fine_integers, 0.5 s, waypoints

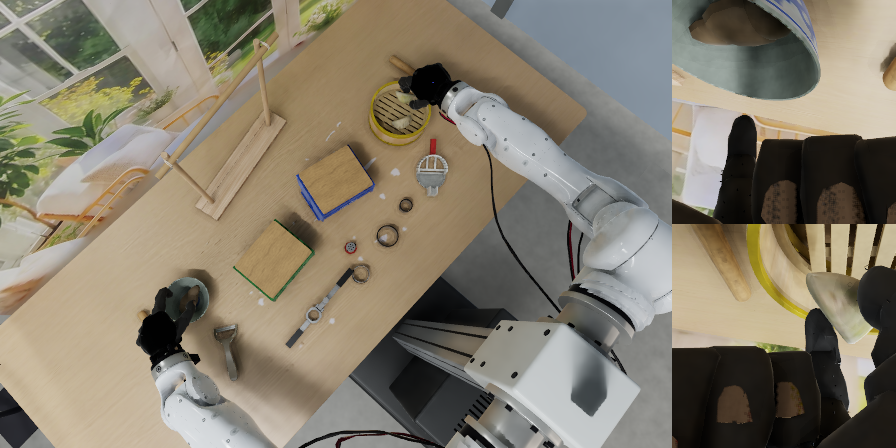R 500 -417 90, 28 38 -88, -87 48 -7, 22, tips -4 -136 176, 1 -178 181, 3 -140 115, 13 -136 104, 23 -130 90. L 569 352 90, 19 -75 -63, 94 33 -11, 40, tips -35 126 185, -33 188 186, -9 137 114, 2 136 103, 13 133 91. Camera 287 129 1130, 12 -16 -98, -75 -66 1
49973,-41727,9047,-13826,22868,2587,2184,-388,-13581,17623,124,-17812,18100,342,-13954,11453,1274,-13630,10373,2263,-13023,9043,56897,35239,8994,13227,19700,-7599,4046,-3503,12562,18466,-3257,18821,18636,-866,13682,11376,198,13570,10312,1286,13263,9061

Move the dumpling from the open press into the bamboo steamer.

50479,-41840,6285,-13632,22976,2794,1499,-477,-13511,17659,105,-17847,18115,342,-13954,11453,1276,-13630,10375,2262,-13023,9041,56911,35236,9007,13241,19704,-7586,4210,-3477,12525,18479,-3236,18799,18632,-865,13682,11377,198,13570,10312,1286,13263,9061
